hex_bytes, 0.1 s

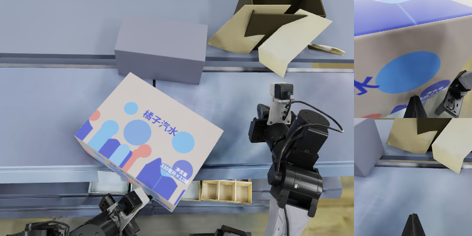R 255 624 315, -9 48 87, 100 1 10, 0. L -19 670 98, 75 36 56, 60 1 -80, 0. Camera 708, 7 91 41, 100 -7 0

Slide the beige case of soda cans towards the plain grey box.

81D7F88338228237F9FFF80B7E983082F808801FFF
